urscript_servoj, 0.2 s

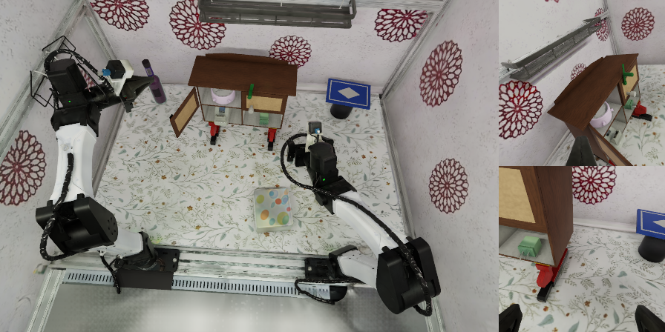R joints 23 70 37 8 13 6, 367 -183 197, 92 15 -36, 16 -99 1, 93. L joints 18 86 84 -17 69 39, 399 268 394, 60 -79 -11, -76 -53 -36, 0. Camera -122 -21 935, 46 1 -89, 5 -100 1
servoj([0.4043, 1.2199, 0.6531, 0.1443, 0.2284, 0.0986]) # right
rq_move(0) # right
servoj([0.3143, 1.5032, 1.4741, -0.3015, 1.2053, 0.6759]) # left
rq_move(255) # left

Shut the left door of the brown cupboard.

servoj([0.1996, 1.0848, 0.5863, 0.1091, -0.0074, 0.0079]) # right
servoj([0.2979, 1.5319, 1.4108, -0.1464, 1.2165, 0.3880]) # left
